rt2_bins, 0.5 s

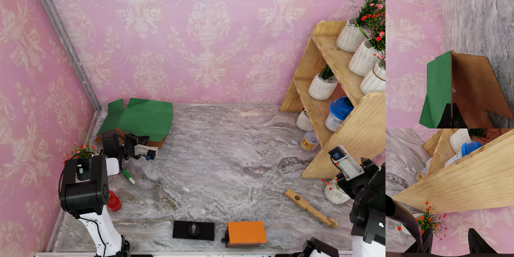R 212 -403 305, 83 -38 -42, 12 -60 79, 46. L 465 268 96, 75 -57 -33, -37 6 -93, 3. Camera -117 69 891, 62 0 -78, 0 -100 0

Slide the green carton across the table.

0 128 128 128 128 128 128 130 128 80 132 128 128 131 255
